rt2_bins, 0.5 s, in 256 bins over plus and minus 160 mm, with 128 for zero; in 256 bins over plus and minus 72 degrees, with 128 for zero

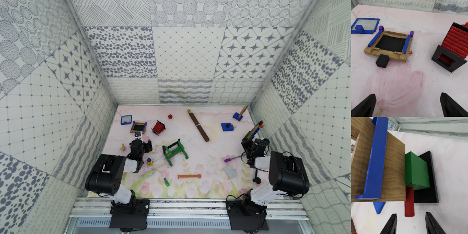R 373 -409 50, 82 -19 -53, -55 -51 -66, 37. L 368 290 53, 86 7 -51, 11 -99 5, 87. Camera -95 65 906, 62 1 -78, 1 -100 0

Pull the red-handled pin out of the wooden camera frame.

0 135 127 121 129 128 128 151 128 128 128 128 128 128 0
